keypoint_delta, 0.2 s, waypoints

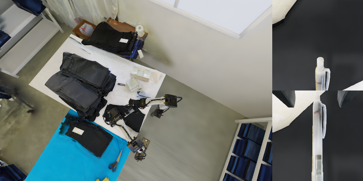R -66 1258 142, -55 71 -44, -62 1 78, 9. L -132 1232 89, 14 98 11, -63 0 78, 38. Camera 1364, 0 96 29, 100 0 0

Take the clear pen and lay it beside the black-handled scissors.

R500500500494500507506500493 L508530505496499505502499498
